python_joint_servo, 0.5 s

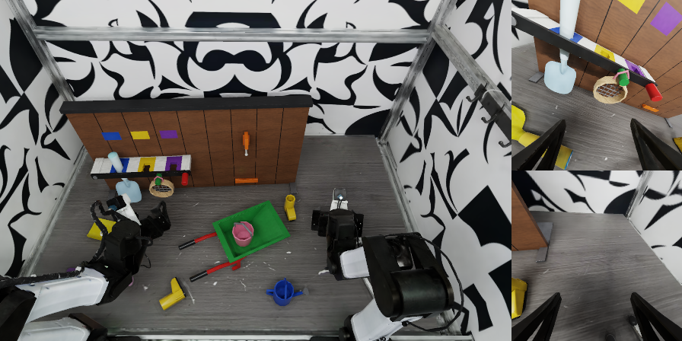R joints 6 91 18 44 17 1, 365 -317 66, 87 -21 -46, -17 -98 12, 95. L joints -26 72 13 41 -25 -35, 330 226 122, 95 2 -30, 15 -89 42, 92. Camera -127 -58 870, 63 -2 -78, 0 -100 2
right.servo_j([0.110, 1.582, 0.321, 0.769, 0.302, 0.023])
right.gripper.move(0.095)
left.servo_j([-0.455, 1.256, 0.231, 0.707, -0.438, -0.602])
left.gripper.move(0.092)

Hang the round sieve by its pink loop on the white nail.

left.servo_j([-0.422, 1.450, 0.265, 0.955, -0.334, -0.589])
